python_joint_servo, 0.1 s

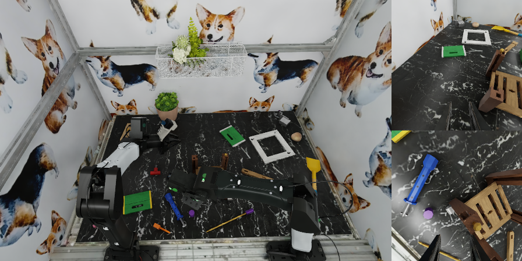R joints 70 108 95 -63 18 8, 186 68 147, 37 11 -92, 82 -50 27, 37. L joints -4 99 66 -11 54 37, 414 136 187, 37 -83 -41, -92 -40 0, 22. Camera -130 61 891, 64 -1 -76, -3 -100 -1
right.servo_j([1.230, 1.885, 1.661, -1.092, 0.319, 0.135])
right.gripper.move(0.037)
left.servo_j([-0.065, 1.721, 1.158, -0.184, 0.936, 0.641])
left.gripper.move(0.022)

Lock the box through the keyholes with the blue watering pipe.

right.servo_j([1.327, 1.835, 1.513, -0.840, 0.471, 0.429])
right.gripper.move(0.035)
left.servo_j([-0.056, 1.732, 1.170, -0.193, 0.924, 0.649])
left.gripper.move(0.021)
